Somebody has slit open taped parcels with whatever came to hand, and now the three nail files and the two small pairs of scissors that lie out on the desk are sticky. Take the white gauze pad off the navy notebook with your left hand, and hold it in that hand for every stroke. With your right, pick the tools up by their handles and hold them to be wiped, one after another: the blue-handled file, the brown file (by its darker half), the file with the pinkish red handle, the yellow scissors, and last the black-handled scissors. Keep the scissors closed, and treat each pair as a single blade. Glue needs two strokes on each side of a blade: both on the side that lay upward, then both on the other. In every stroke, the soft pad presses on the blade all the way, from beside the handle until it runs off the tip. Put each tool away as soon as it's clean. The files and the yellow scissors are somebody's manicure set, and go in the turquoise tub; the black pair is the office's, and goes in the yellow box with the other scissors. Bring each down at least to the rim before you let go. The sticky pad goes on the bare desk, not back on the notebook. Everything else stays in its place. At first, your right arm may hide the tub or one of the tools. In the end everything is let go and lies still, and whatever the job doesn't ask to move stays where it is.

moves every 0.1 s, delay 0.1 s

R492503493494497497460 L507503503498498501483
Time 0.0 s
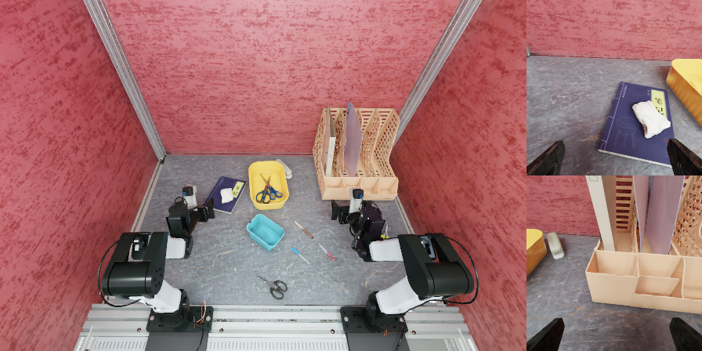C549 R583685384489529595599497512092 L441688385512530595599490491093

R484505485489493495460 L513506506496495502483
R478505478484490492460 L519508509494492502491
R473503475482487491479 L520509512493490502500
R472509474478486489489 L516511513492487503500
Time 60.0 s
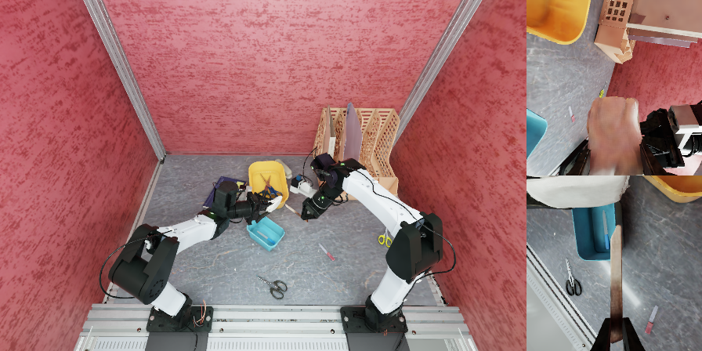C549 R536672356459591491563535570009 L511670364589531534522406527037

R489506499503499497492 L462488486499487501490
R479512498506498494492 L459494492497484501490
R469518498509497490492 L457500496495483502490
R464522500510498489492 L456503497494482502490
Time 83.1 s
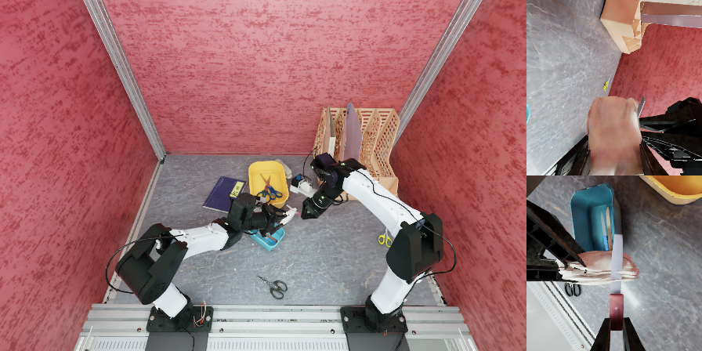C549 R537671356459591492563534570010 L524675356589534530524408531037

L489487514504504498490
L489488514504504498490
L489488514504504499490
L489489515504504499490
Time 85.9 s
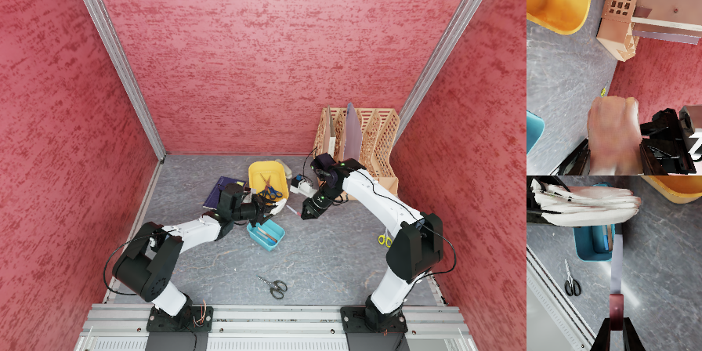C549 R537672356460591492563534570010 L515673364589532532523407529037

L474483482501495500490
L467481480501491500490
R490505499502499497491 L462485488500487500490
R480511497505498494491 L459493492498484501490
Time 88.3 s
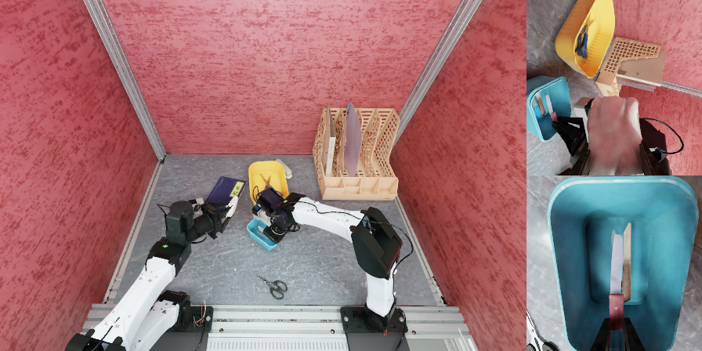C549 R511700351484598509561503579010 L477661356566531568509406534037

R499519505
R499516505
R499514505
R500512504
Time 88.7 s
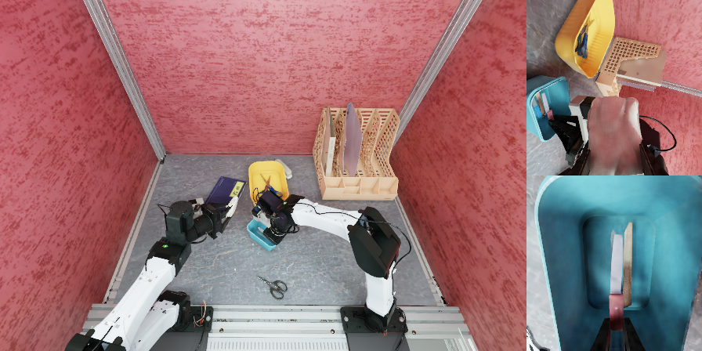C549 R511702351484598509561503579010 L477661356566531568509406534037

R500512504
R500512504
R501512504
R501510503
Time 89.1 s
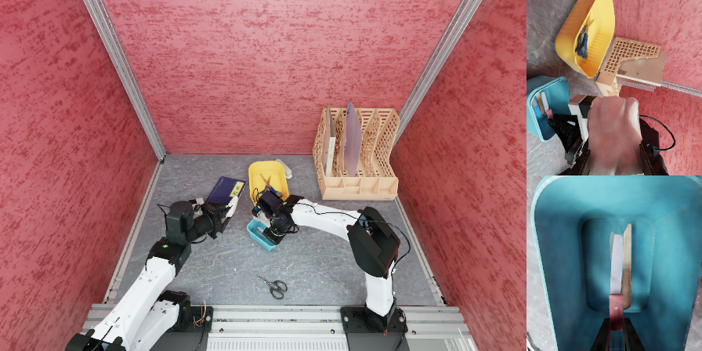C549 R511703352485598509561502579010 L477661356566531568509406534037

R500506502
R499502501
hold
hold
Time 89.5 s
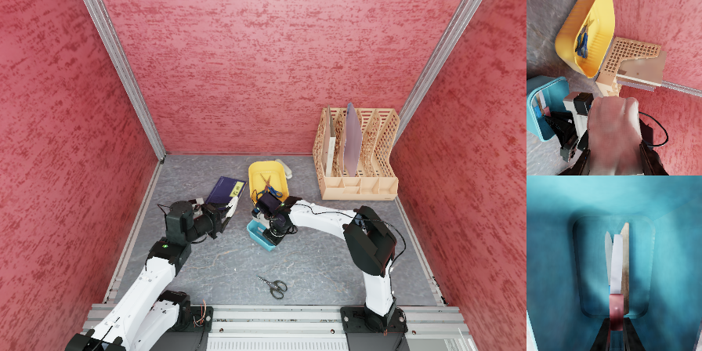C549 R511705352487599510562500579010 L477661356566531568509406534037

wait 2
R500500500500500501514
R500500500500500500512
R500500500500500500510
hold
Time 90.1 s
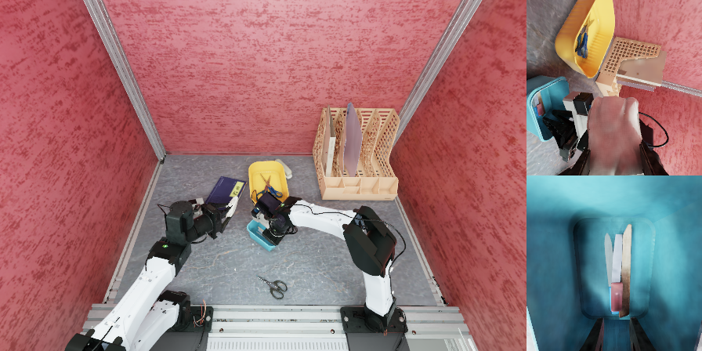C549 R511705352486599510562500579021 L477661356566531568509406534037

hold
hold
R501488499
R501476499
R501462500
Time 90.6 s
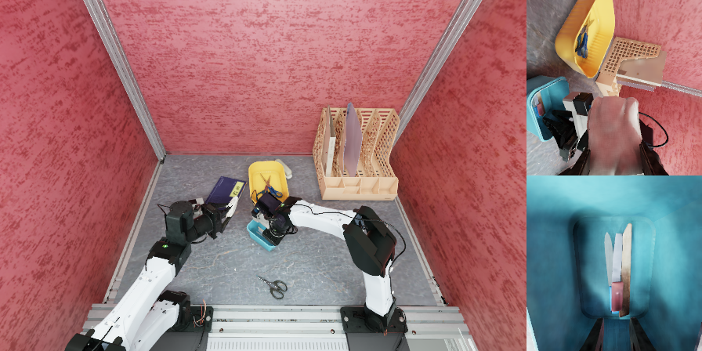C549 R511705352487599510562500579021 L477661356566531568509406534037

R499449501
R510447501502504502500
R522449499502507502500
R537462497502512501500
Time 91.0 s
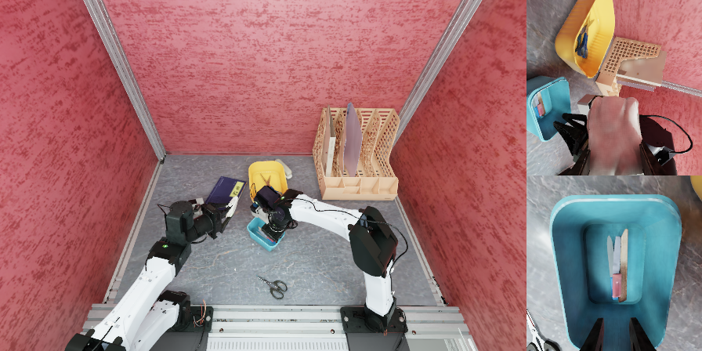C549 R511696352487599510562500578021 L477661356566531568509406534037

R545475499502515501500
R552489499501517500500
R551495500501518500500
R546494502503518501500
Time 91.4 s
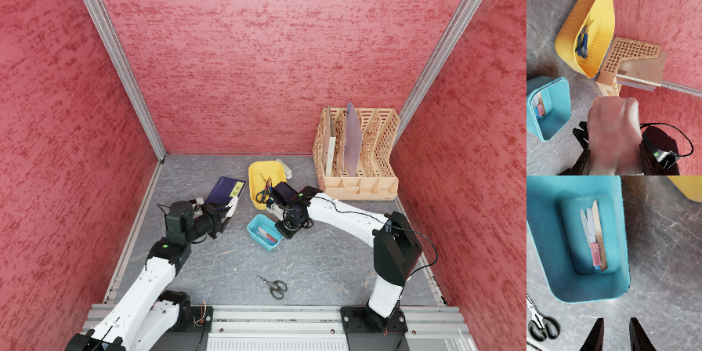C549 R525691351490599511573500569021 L477661356566531568509406534037

R543492504505518503500
R542491506506517503500
R542492506506517503500
R542493506506517503500
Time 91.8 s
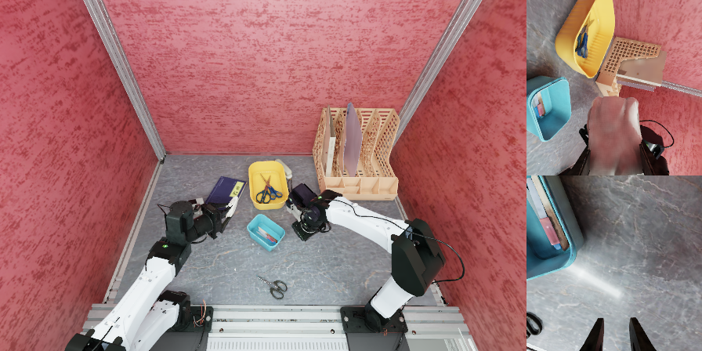C549 R540692350493599513584499554021 L477661356566531568509406534037

R542494505505517503500
R543494505505517502500
R543494505505517502500
R543495504506517502500
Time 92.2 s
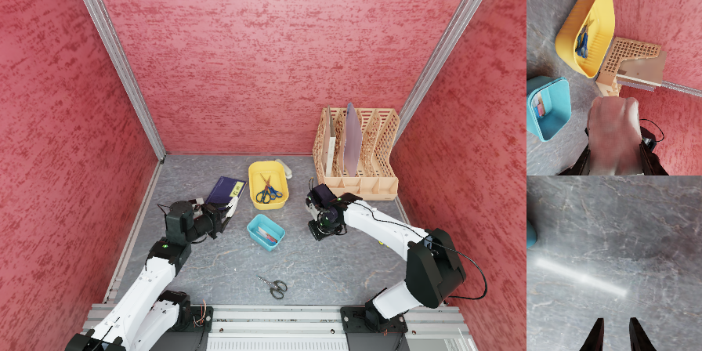C549 R554693351495599515593499538021 L477661356566531568509406534037

R543496503505516501500
R543496504505516501500
R543496505505516501500
R544496504505516501500
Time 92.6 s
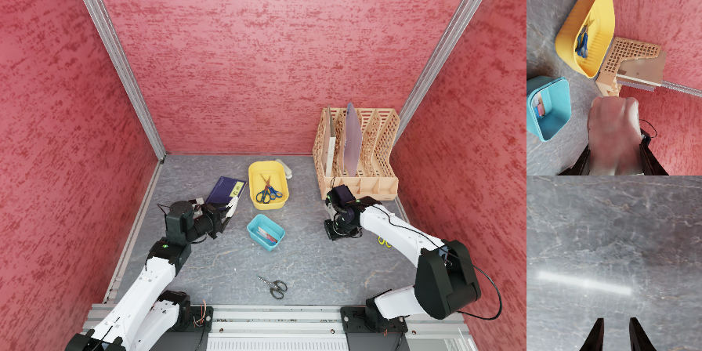C549 R569694351498598517598499520021 L477661356566531568509406534037

R544496503505515501500
R543496503506514500500
R542497502505513500500
R542498502505513500500
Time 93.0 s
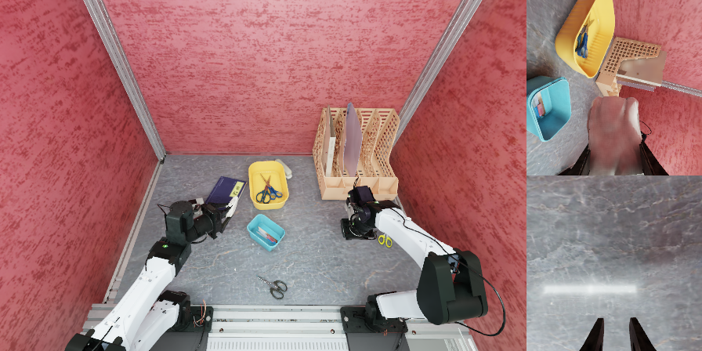C549 R584695351501598519600499499021 L477661356566531568509406534037

R543498503505513500500
R543498503505512500500
R542499503505511500500
R541500504505510500500
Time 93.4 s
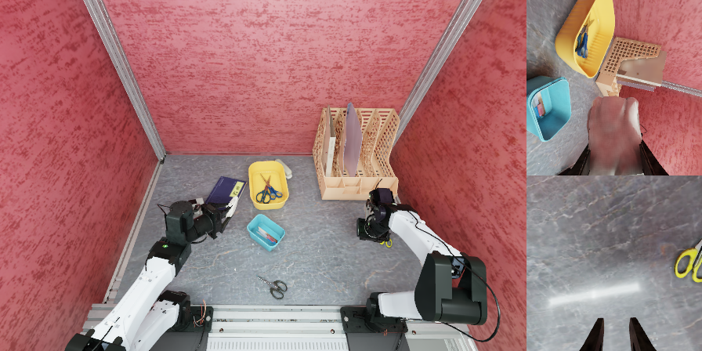C549 R598696350505598519598499481021 L477661356566531568509406534037

R540503503504509500500
R526503503503504500500
R523505503503503500500
R521504504503502501500
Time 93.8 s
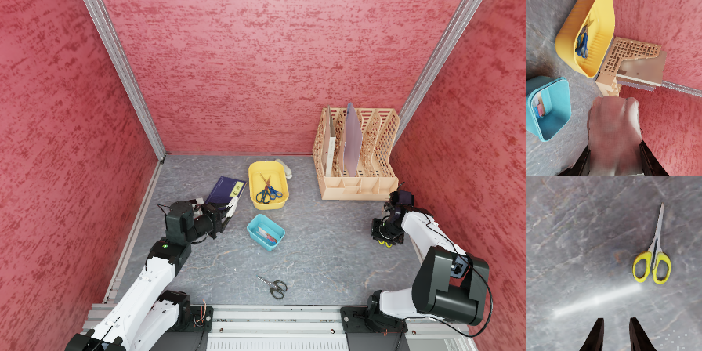C549 R611697350509598520595498468021 L477661356566531568509406534037

R523505504503503501500
R517503503503502501500
R513500505504500500500
R512499505504500500500
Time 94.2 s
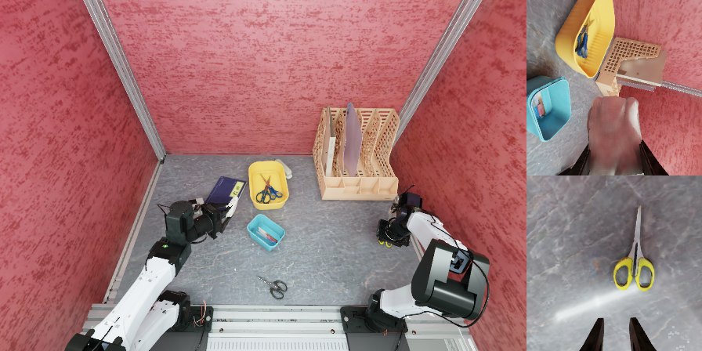C549 R617700350509598520593499463021 L477661356566531568509406534037

R513500504503500500500
R512501504502500500500
R510500504503500500500
R510499505503500500500
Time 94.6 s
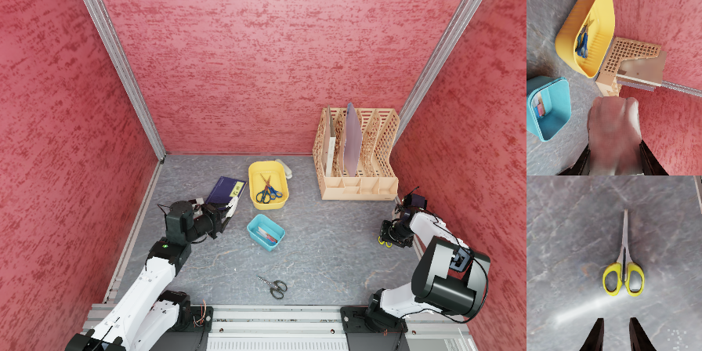C549 R621701349510598519592499461021 L477661356566531568509406534037

R510498506504500500500
R510498505503500500500
R507497505503499500500
R505495506503499500500
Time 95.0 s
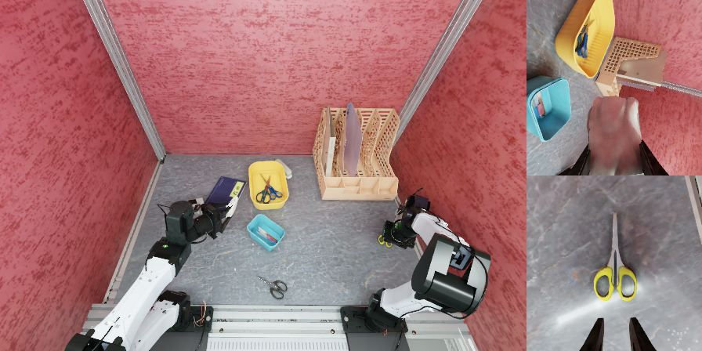C549 R623702349510598519591499459021 L477661356566531568509406534037

R503494507504498500500
R503494507504498500500
R503494506504498500500
R503494506503499500500
R502494506503499500500
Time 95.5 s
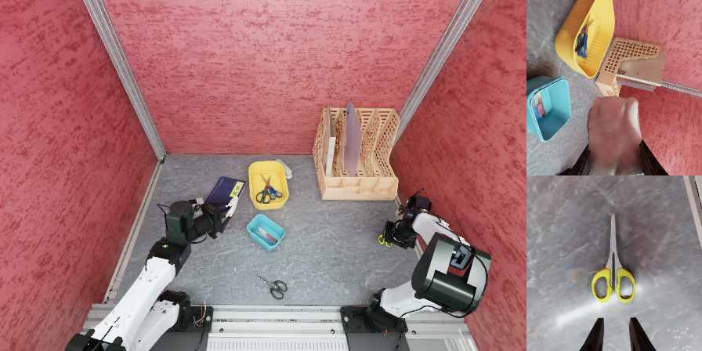C549 R624702349510598520591499459021 L477661356566531568509406534037

R501495505
R501496504
R501497502
R501497501
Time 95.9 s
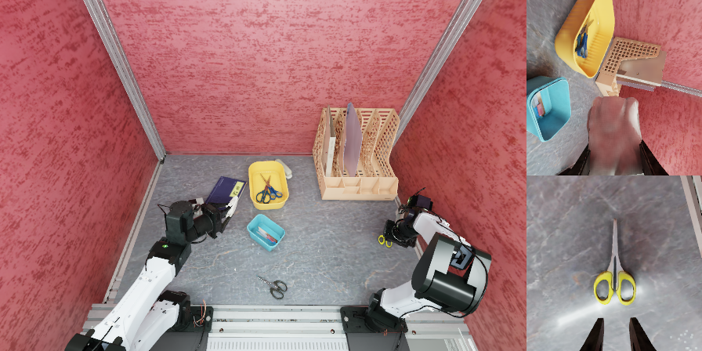C549 R624702351509597522592500460021 L477661356566531568509406534037

R501498501
hold
hold
R500508502500501500540
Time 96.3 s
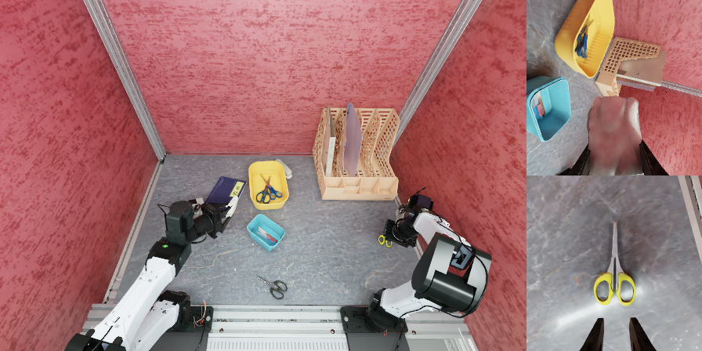C549 R624701351509597522592500460021 L477661356566531568509406534037

R501515504500501500540
R500517504500501500534
R499522501498501500513
R497524498497501501507
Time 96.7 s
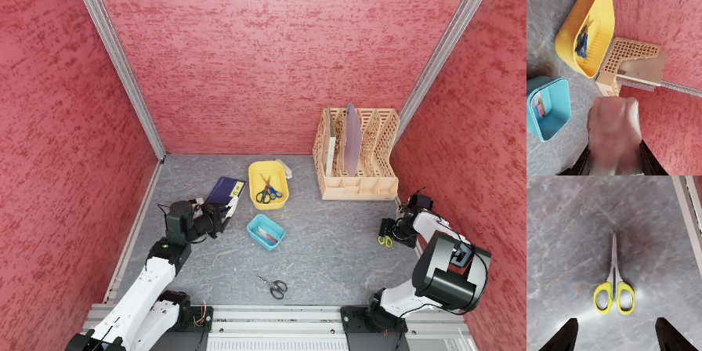C549 R625702353511596525592500460070 L477661356566531568509406534037

R497524496497502501500
R496523496497502501500
R496521495497502501500
R496520495497502501500
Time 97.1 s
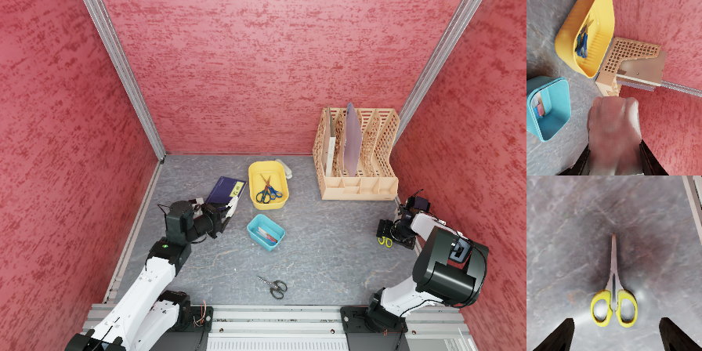C549 R626706354511596525592500460074 L477661356566531568509406534037

R496520494497501501500
R495520493497501501500
R495517493497501501500
R495514493496501501500
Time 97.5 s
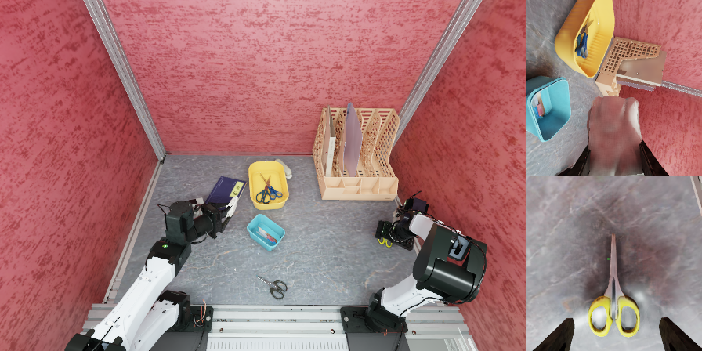C549 R626709354511596525591500460074 L477661356566531568509406534037

R495512494496501501500
R495512493496501501500
R495512493496501501500
R496511493496501501500
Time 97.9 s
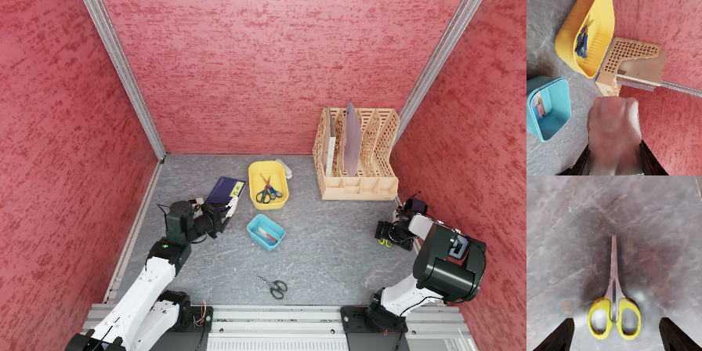C549 R626710354511596525592500460074 L477661356566531568509406534037

R496510493497501501500
R497507494
R499503497
hold
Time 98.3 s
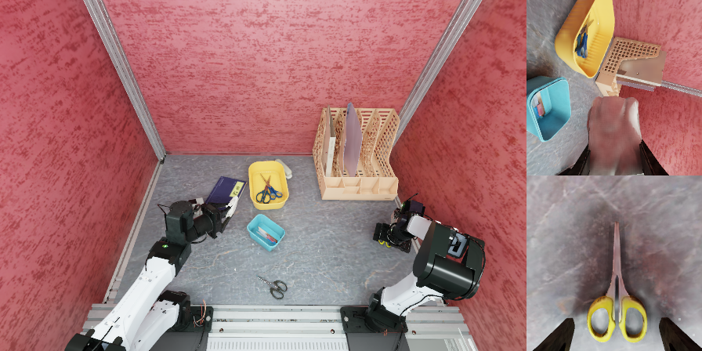C549 R625712353510597523591501459074 L477661356566531568509406534037

hold
R500501498
R499501498
R499501498
R499501498
R499501498
R499501498
R499501498
R499501498
R499501498499500501460
R499501498499500501460
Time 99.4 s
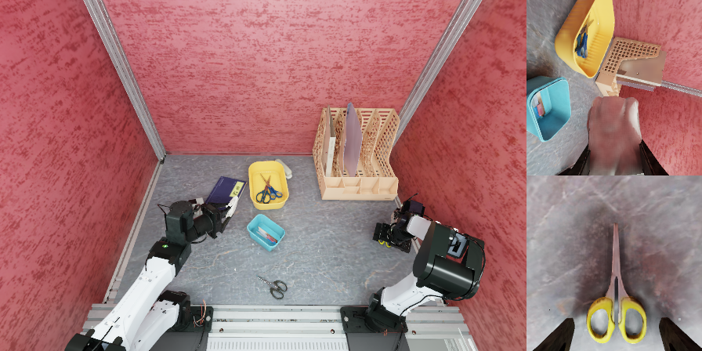C549 R625712353510597524591500459064 L477661356566531568509406534037

R499501498499500501460
R499501498499500501460
R499501498498500501460
R499501498499500501460
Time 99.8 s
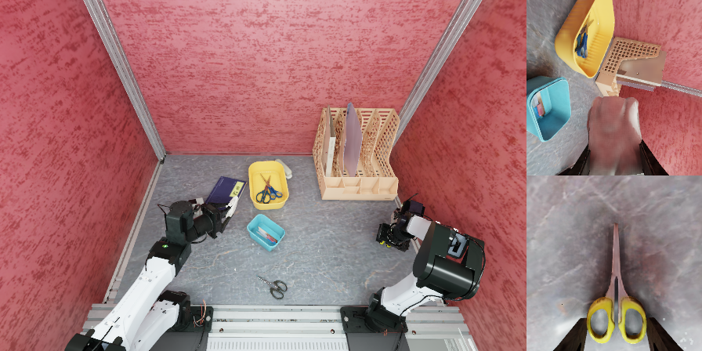C549 R625712353510597524591500459051 L477661356566531568509406534037

R499488498498497501490
R499476499498494502490
R494463500498489503490
R490454502500486504490
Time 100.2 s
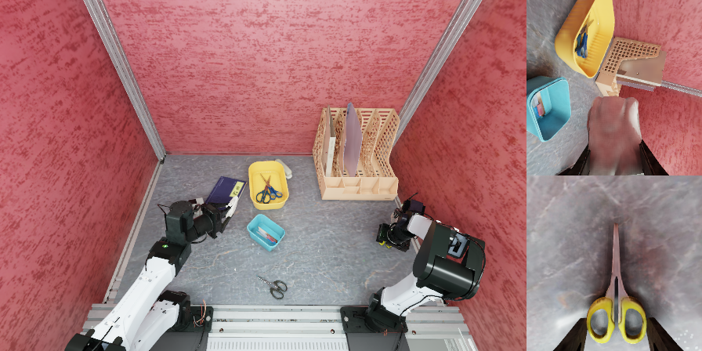C549 R624711351508598520592500461051 L477661356566531568509406534037

R482451507504483504490
R474453509505481504490
R465463508504480504490
R459469508503480505490
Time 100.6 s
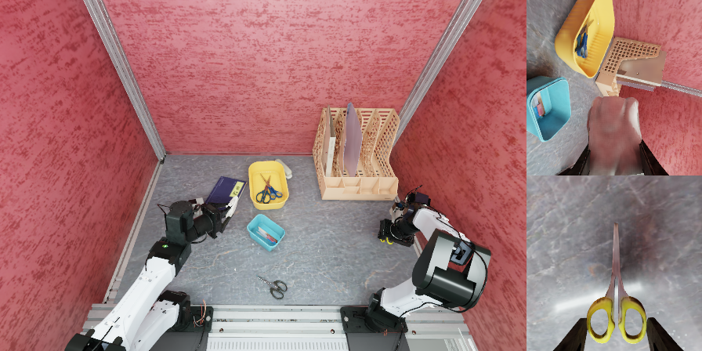C549 R619700351501598518596504474051 L477661356566531568509406534037

R458472509504481505490
R459471510505482505490
R459470512506483505490
R459469513507483505490
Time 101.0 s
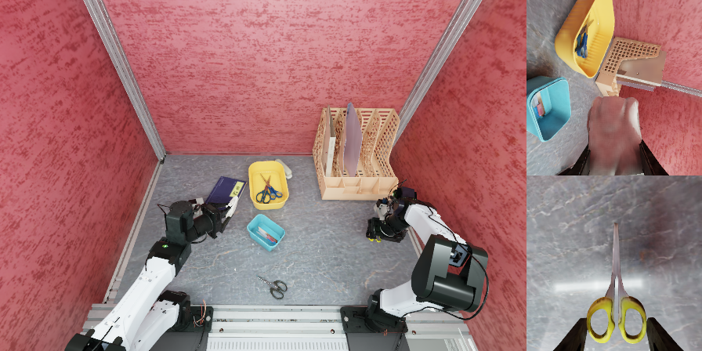C549 R605696351491599513599510492051 L477661356566531568509406534037

R458470512507483505490
R458470512507483506490
R458470511507483506490 L511499497499504500490
R457470512507483506490 L522498494499507500490
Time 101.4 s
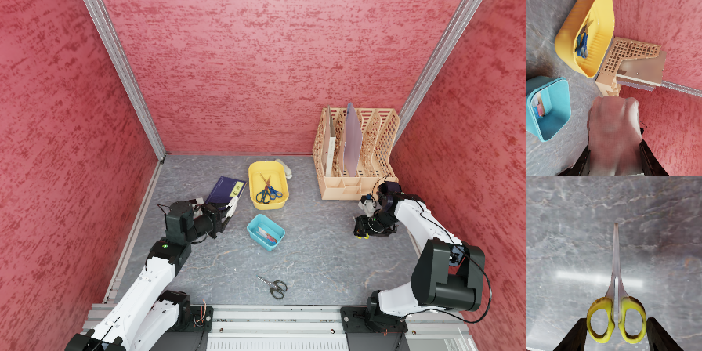C549 R592692352484598511599515509051 L477661356566531568509406534037

R457471511507483507490 L533497492499510500490
R456471510506483507490 L536497492499511500490
R456473510505484508490 L536497493500510500490
R455474510504483508490 L536495494500510500490
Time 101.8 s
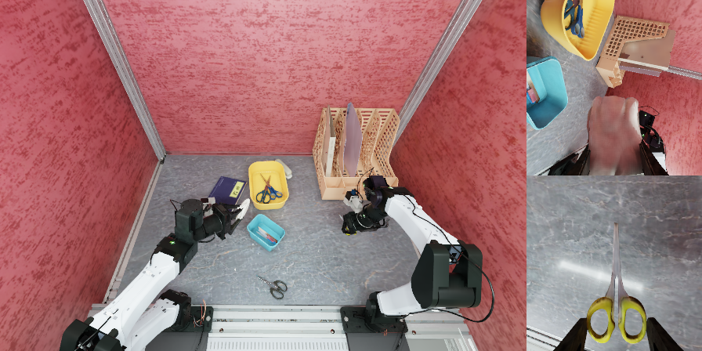C549 R579687353478597508595519526051 L488660353574532559513407534037

R454476509504483508490 L536494494501510499490
R454477508503483508490 L536494494501510499490
R454476508504483508490 L537495494501509499490
R454476508504483509490 L538495494500510500490
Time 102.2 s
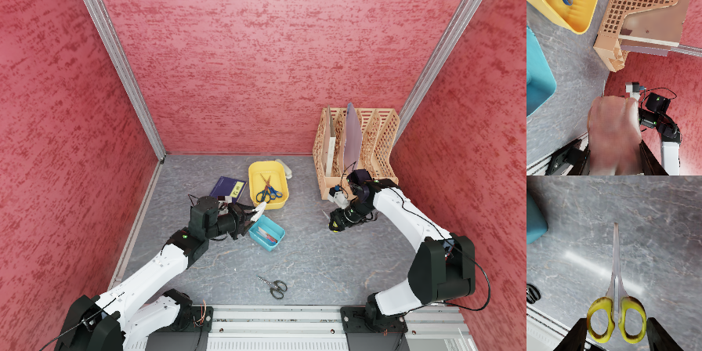C549 R564682354472596502587525543051 L502658349583532547518407531037

R454476508503483509490 L538494495500510500490
R454476507503483509490 L536495496501510499490
R466479507503488508490 L524497497501506499490
R469480505503489507490 L522501499500505500490
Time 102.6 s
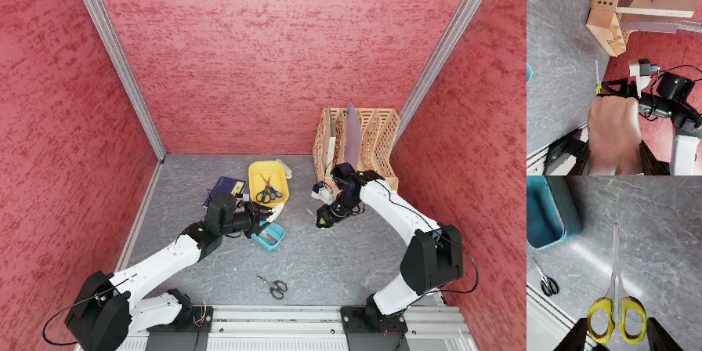C549 R553679355467595498579529554051 L513657348587532538521407529037

R472481504503490507490 L521501501500505500490
R471481506504489507490 L524501503500505500490
R474483505504490507490 L518502502500504500490
R477484505504492507490 L514503502500504500490
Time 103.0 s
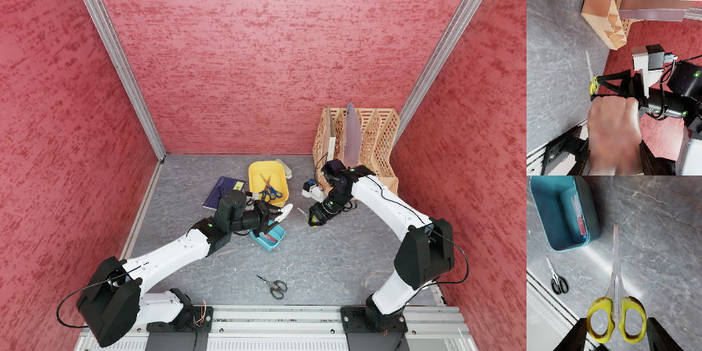C549 R546677355465594494573531561051 L519657348589532533523407528037

R480484505503493506490 L511503503501503499490
R480484506503493506490 L511503503501503499490
R481484506504493506490 L511504501500503500490
R482485505504494506490 L511503501500503500490
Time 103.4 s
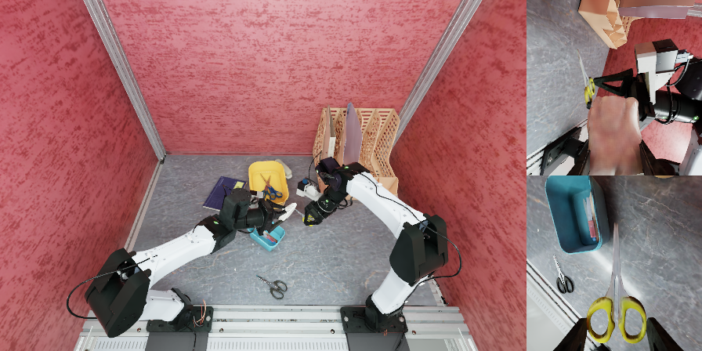C549 R542675355464593491569533564051 L522658350589532532523407528037

R483485504504494506490 L511502501500503500490
R482485505504494506490 L510503501500503500490
R484486505504495506490 L508504500500503500490
R487487505504496506490 L505503499
